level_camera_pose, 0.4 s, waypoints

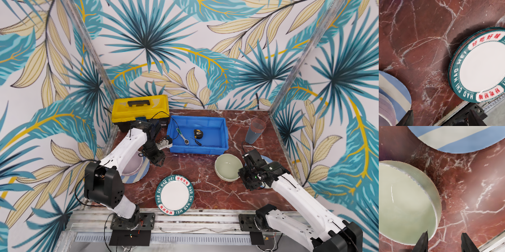R 277 779 276, -10 97 23, 44 25 -86, 37. L -150 740 348, 16 98 -14, 70 -21 -68, 56. Camera 886, 1 79 62, 100 -1 0
R569695319490597523544525414037 L463685337516598486570479432056

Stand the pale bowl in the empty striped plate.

R567692322506597522539518410038 L463685337516598486571479432056
